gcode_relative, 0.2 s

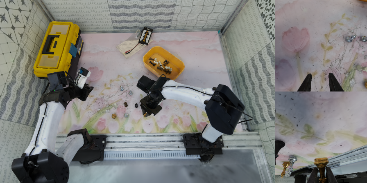R 135 -9 62, -35 29 -89, -72 -70 5, 13. L 267 285 130, 54 -32 -77, -50 -86 1, 27. Camera -36 24 838, 36 1 -93, -1 -100 -2

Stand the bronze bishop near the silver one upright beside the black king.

T1 G91 G1 X-0.6 Y0.9 Z-10.4 A0.2 B0.2 C-0.3 S0.0
T2 G91 G1 X0.0 Y0.0 Z0.0 A0.0 B0.0 C0.0 S26.9
